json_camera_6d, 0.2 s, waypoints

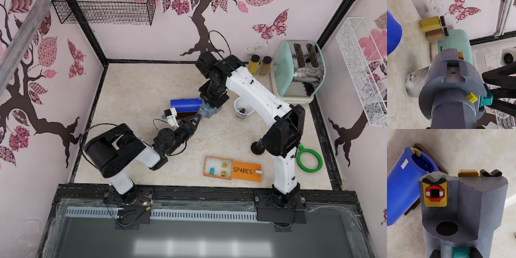R 63 -103 823, -14 31 94, 71 70 -13, 23. L 16 -42 841, 67 -65 36, 17 -34 -92, 34. Camera 875, -2 -46 -89
{"right": {"position": [0.063, -0.103, 0.823], "rotation": [0.695, -0.647, 0.313, 0.706, 0.697, -0.125], "gripper": 0.023}, "left": {"position": [0.016, -0.042, 0.841], "rotation": [-0.725, -0.679, 0.118, 0.169, -0.341, -0.925], "gripper": 0.034}}

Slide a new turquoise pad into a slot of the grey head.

{"right": {"position": [0.060, -0.097, 0.813], "rotation": [0.682, -0.638, 0.357, 0.713, 0.689, -0.131], "gripper": 0.022}, "left": {"position": [0.016, -0.042, 0.841], "rotation": [-0.726, -0.678, 0.117, 0.169, -0.341, -0.925], "gripper": 0.000}}
